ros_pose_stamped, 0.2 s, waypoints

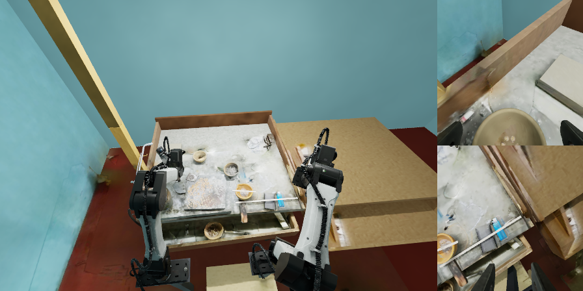R 213 -357 265, 43 -28 -86, -53 -85 1, 36. L 511 277 78, 66 58 -47, 66 -75 1, 93. Camera -128 5 878, 68 -5 -73, -8 -100 -1
right_pose: {position: {x: 0.2128, y: -0.3574, z: 0.2646}, orientation: {x: 0.927, y: -0.265, z: 0.253, w: 0.077}}
right_gripper: {position: 0.0363}
left_pose: {position: {x: 0.5110, y: 0.2773, z: 0.0784}, orientation: {x: -0.802, y: -0.306, z: -0.482, w: 0.177}}
left_gripper: {position: 0.0934}

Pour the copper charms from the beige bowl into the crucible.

right_pose: {position: {x: 0.2077, y: -0.3503, z: 0.2657}, orientation: {x: 0.934, y: -0.251, z: 0.244, w: 0.066}}
right_gripper: {position: 0.0364}
left_pose: {position: {x: 0.5075, y: 0.2754, z: 0.0690}, orientation: {x: -0.802, y: -0.305, z: -0.479, w: 0.187}}
left_gripper: {position: 0.0939}
